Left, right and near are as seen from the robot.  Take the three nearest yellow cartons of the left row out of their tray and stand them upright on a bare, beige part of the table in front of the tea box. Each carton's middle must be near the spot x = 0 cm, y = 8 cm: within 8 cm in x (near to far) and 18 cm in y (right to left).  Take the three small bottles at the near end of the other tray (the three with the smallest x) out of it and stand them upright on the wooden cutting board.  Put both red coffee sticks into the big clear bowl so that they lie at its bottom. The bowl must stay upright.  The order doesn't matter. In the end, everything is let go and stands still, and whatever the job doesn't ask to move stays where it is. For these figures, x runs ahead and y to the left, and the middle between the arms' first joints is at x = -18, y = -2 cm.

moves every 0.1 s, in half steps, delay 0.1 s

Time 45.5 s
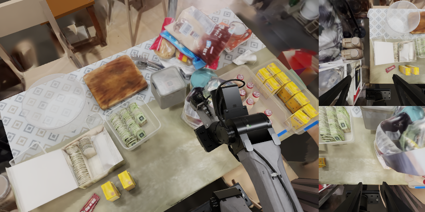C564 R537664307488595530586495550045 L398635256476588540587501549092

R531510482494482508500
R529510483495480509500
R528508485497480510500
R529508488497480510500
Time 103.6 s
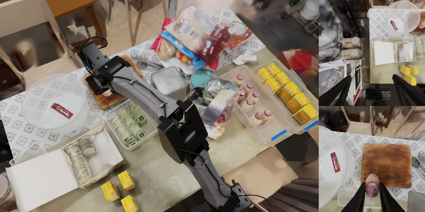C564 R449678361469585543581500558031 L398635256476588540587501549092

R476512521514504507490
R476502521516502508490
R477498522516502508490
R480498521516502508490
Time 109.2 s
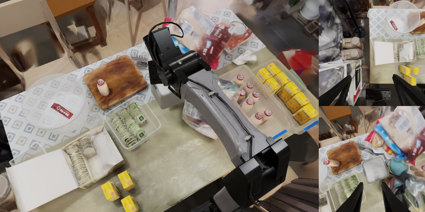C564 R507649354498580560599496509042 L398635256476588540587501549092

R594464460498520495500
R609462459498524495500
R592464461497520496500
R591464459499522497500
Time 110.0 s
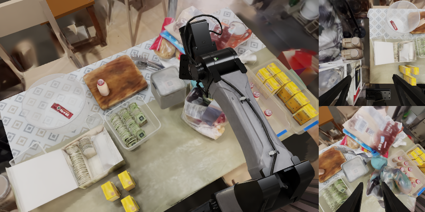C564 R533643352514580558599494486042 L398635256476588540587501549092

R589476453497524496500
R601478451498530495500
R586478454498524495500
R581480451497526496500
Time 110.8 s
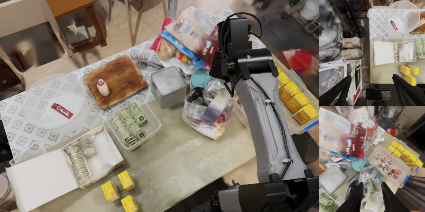C564 R558642349531581551591491459042 L398635256476588540587501549092

R597482446498532495500
R593486444498532495500
R593490446499534497500
R587492448499532497500
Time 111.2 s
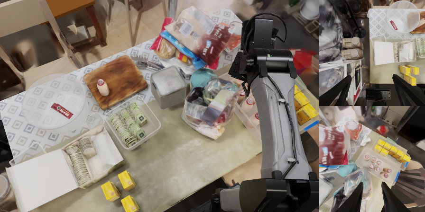C564 R573643346540581544582490444042 L398635256476588540587501549092

R584504451504530497500
R579520455508528497500
R557512464510520498500
R546502476520516497500
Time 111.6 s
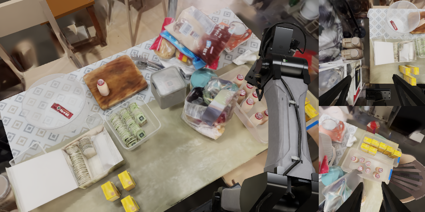C564 R584649341545582535574488434042 L398635256476588540587501549092

R539496484527514496500
R536508482527512496500
R536512487528510498500
R528512494530506498500
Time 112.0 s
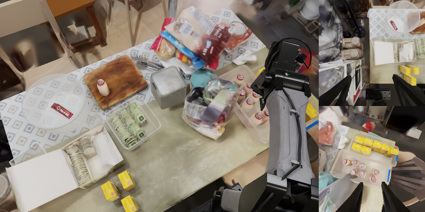C564 R590656337548580535569490428042 L398635256476588540587501549092

R525512499530504498500
R522510500533502497500
R523510503533502497500
R525518504531500496500
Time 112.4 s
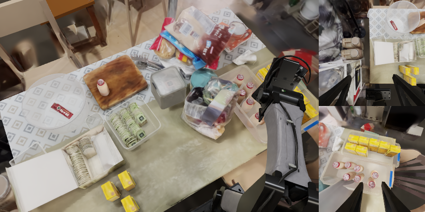C564 R594666335550578538565495424042 L398635256476588540587501549092

R523518507529500497500
R517502511525498495500
R513494514520496497500
R511492514515494497500
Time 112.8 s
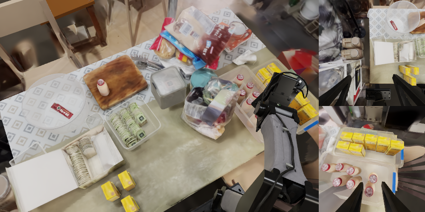C564 R597675334550575542563501422042 L398635256476588540587501549092

R509502509510496498500
R507510504504496500500
R505514503
R505512503500496500500
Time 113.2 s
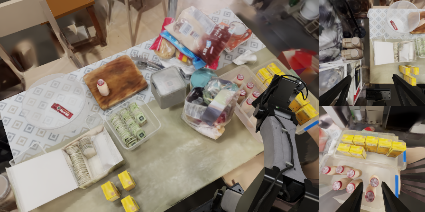C564 R598677335551574544563503422042 L398635256476588540587501549092

R504512502
R505510503500496500500
R504512500
R504508500499496502500
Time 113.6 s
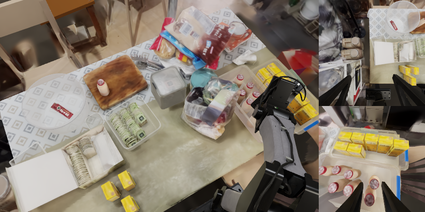C564 R598679336550575543563503422042 L398635256476588540587501549092

R504504497
R503498499
R503494499
R503494499
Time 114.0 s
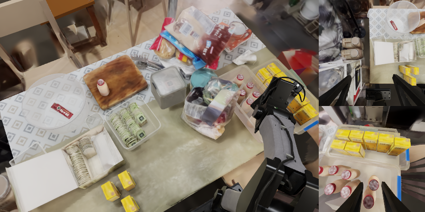C564 R599681335550576542562502422042 L398635256476588540587501549092

R503492499
R500492500
R499492502
R499492502
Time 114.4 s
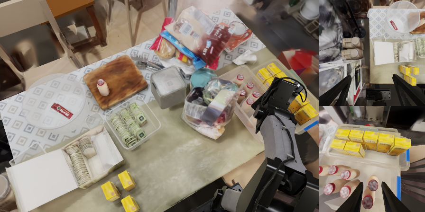C564 R599681335549576543564502423042 L398635256476588540587501549092

R500492500
R500492500
R501492498
R501492498
R500492500
R500494500
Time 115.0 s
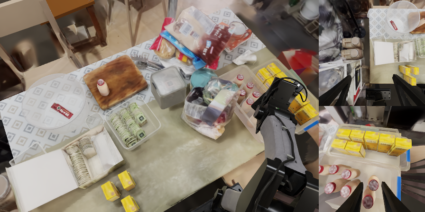C564 R599681335549576543564503423042 L398635256476588540587501549092

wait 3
R500516500496500503500
R499528497492500503500
R499532497491500504500
R499540497488500505500
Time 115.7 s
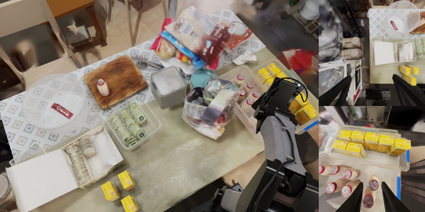C564 R599680335549576544564503423042 L398635256476588540587501549092

R499546497487500507500
R499550497486500506500
R501546498486500506500
R504544497487500504500
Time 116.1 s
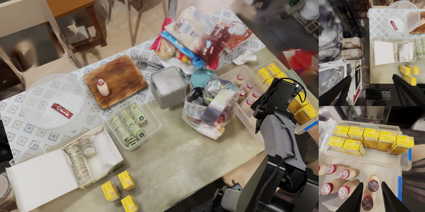C564 R599683335548577541564502423042 L398635256476588540587501549092

R505542498487500504500
R505540498487500504500
R505534498489500503500
R504526500492500503500
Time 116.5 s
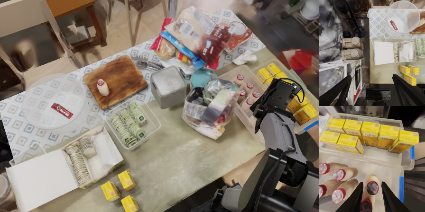C564 R599687335547580538564500423042 L398635256476588540587501549092

R504520500494500504500
R503520499494500504500
R502522501492500503500
R499516502495500502500
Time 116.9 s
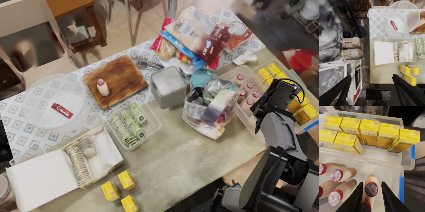C564 R600688335547580537564499423042 L398635256476588540587501549092

R501508503
hold
hold
R500502500497500501493
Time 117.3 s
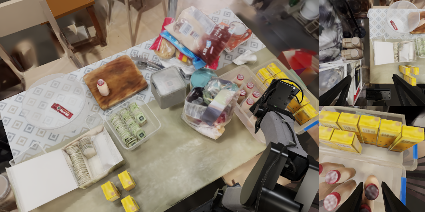C564 R600689335546581537564499423042 L398635256476588540587501549092

R500500500497500501493
R499500497497500501486
R497502496497500501486
R498502495497500501486
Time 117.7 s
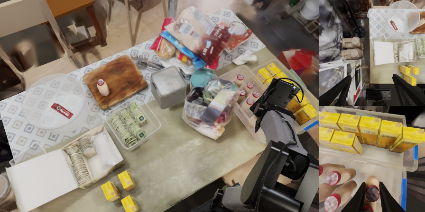C564 R600689336546581537564499423030 L398635256476588540587501549092

R498502495497500501486
R498502495497500501493
R498502495497500501493
R502480492497500501493
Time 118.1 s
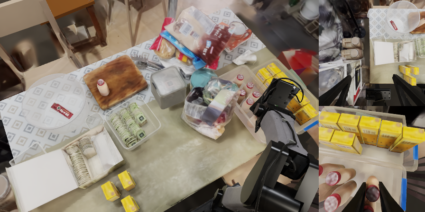C564 R600689336546581537564499423030 L398635256476588540587501549092

R505460491
R506424492500496500490
R512392495505494498490
R510368498508490497490
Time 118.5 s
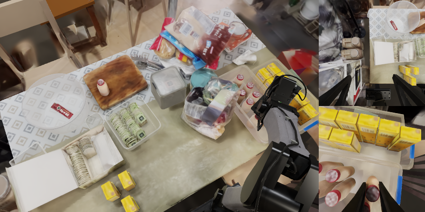C564 R600686334544584533564496424030 L398635256476588540587501549092

R505360498511486497490
R496370495508482497490
R488384492503480499490
R481390493501476498490
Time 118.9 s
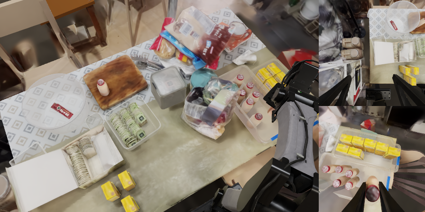C564 R603667335544582537568497427030 L398635256476588540587501549092

R477390497502472496490
R468394502503468495490
R461394505503464495490
R454398510502458492490
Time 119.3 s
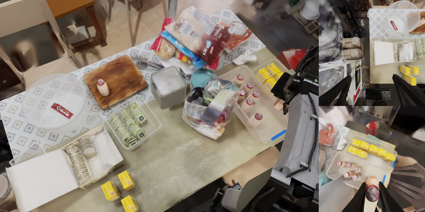C564 R601652336540582541577494436030 L398635256476588540587501549092

R447400516503454490490
R435410521501450489490
R429418524501448489490
R422428530500446491490
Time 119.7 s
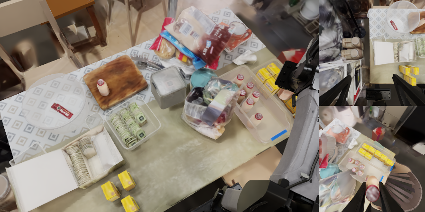C564 R595636338536580549588489453030 L398635256476588540587501549092

R414436532502446492490
R407450533503448495490
R403460531504450497490
R414470528504458500490
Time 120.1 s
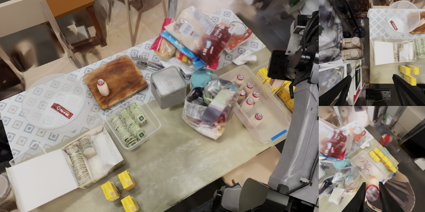C564 R581626342525579557597484480030 L398635256476588540587501549092

R414478528505462503490
R409484528507464504490
R402484529509464505490
R429484524509474505490
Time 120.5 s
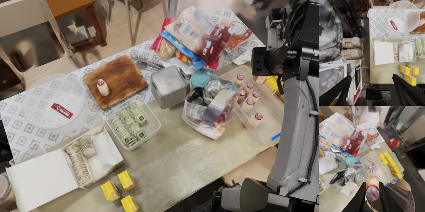C564 R570625345515579559599484496030 L398635256476588540587501549092

R429484524509476505490
R424486526511474505490
R406486531510470507490
R426486527510476507490
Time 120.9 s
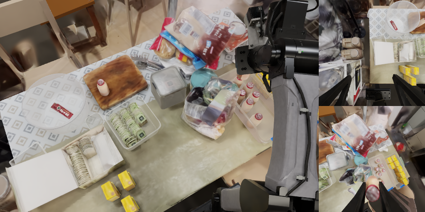C564 R556626347505580560598485512030 L398635256476588540587501549092

R426488530512478508490
R422490530512478508490
R404490534513474509490
R422488534513480509490
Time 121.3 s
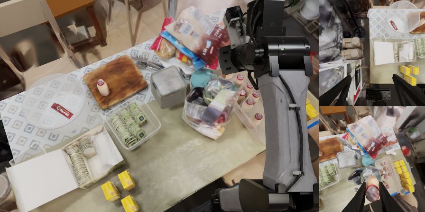C564 R545627349497581559596487524030 L398635256476588540587501549092

R424492540512484511490
R420492542514484512490
R405492546516484513490
R423486541518488514490
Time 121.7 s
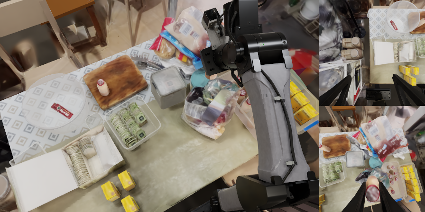C564 R534631351490583556593488535029 L398635256476588540587501549092

R425490542518492514490
R422496543516494513490
R405506546513492514490
R422506543512494513490
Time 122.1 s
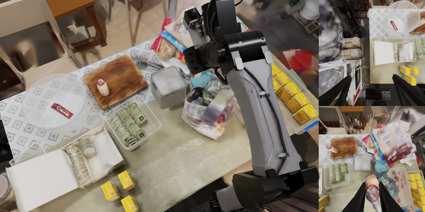C564 R522633353483582555590490542029 L398635256476588540587501549092

R428510544512498511490
R426510543512500511490
R413514543512498511490
R426512539512500511490
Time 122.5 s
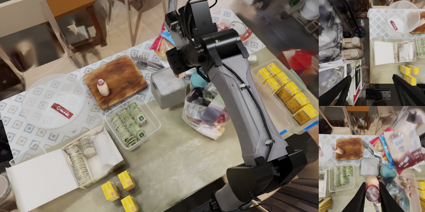C564 R511637356480582553588492546029 L398635256476588540587501549092

R429512542512502511490
R426510543512504511490
R413518543512502513490
R425510541512502513490
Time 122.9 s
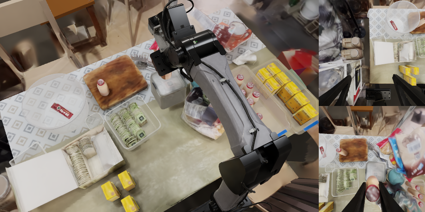C564 R503643358479583551587493548029 L398635256476588540587501549092

R425500542513502514490
R423494546515502514490
R408496548517502515490
R421496541515502514490
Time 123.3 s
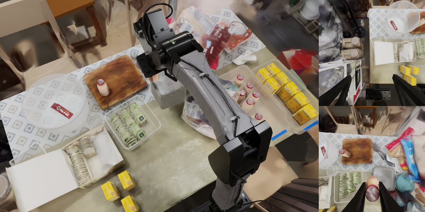C564 R491649361477584549586494551029 L398635256476588540587501549092

R421500541513502514490
R417498543513502514490
R407500547514502516490
R404514543512500515490
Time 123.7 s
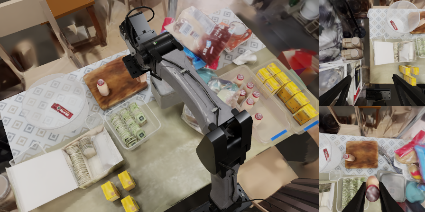C564 R482654363475585547585495553029 L398635256476588540587501549092

R406522540511500514490
R409524541511502514490
R432506537512504515490
R441514537512504515490
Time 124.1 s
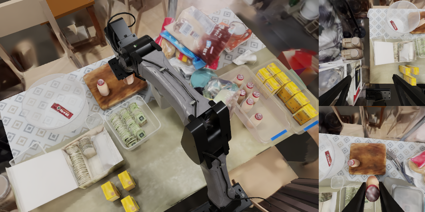C564 R470662365474585545583497555029 L398635256476588540587501549092

R445526537513504514490
R439542541515504514490
R447536534513504514490
R454544528512504513490
